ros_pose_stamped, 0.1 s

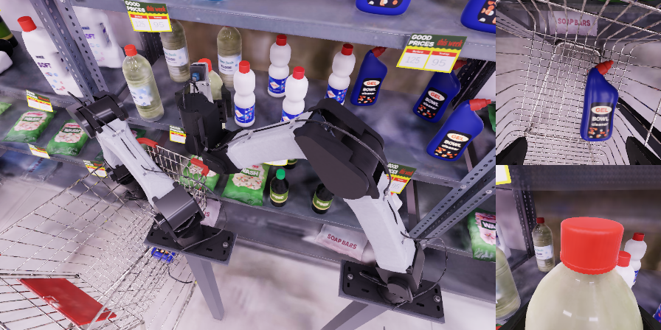R 294 269 223, 97 25 0, 25 -97 2, 79. L 198 502 -247, 18 -7 -98, 0 -100 7, 91. Camera -249 22 672, 60 16 -79, 26 -97 0
right_pose: {position: {x: 0.2944, y: 0.2688, z: 0.2226}, orientation: {x: -0.699, y: -0.096, z: -0.704, w: 0.080}}
right_gripper: {position: 0.0788}
left_pose: {position: {x: 0.1982, y: 0.5017, z: -0.2465}, orientation: {x: 0.995, y: 0.001, z: 0.089, w: 0.038}}
left_gripper: {position: 0.0912}

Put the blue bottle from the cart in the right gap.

right_pose: {position: {x: 0.2945, y: 0.2679, z: 0.2277}, orientation: {x: -0.698, y: -0.093, z: -0.705, w: 0.084}}
right_gripper: {position: 0.0385}
left_pose: {position: {x: 0.1758, y: 0.4731, z: -0.2627}, orientation: {x: 0.997, y: -0.008, z: 0.054, w: 0.059}}
left_gripper: {position: 0.0922}
